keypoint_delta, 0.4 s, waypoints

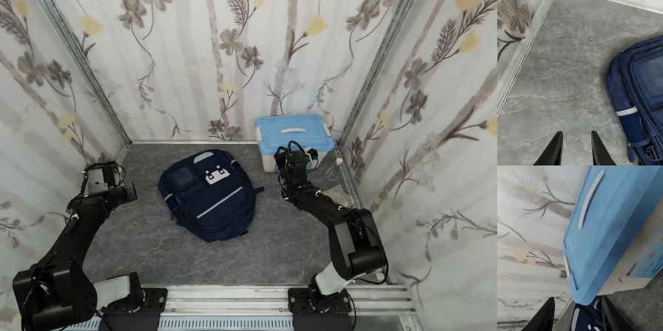R 140 663 606, -9 26 96, 40 89 -20, 47. L -447 719 460, -15 76 64, 96 -5 29, 30. Camera 880, 1 77 63, 100 -1 0

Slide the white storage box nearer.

R499493501498489500501498502 L485502498511494506500490513
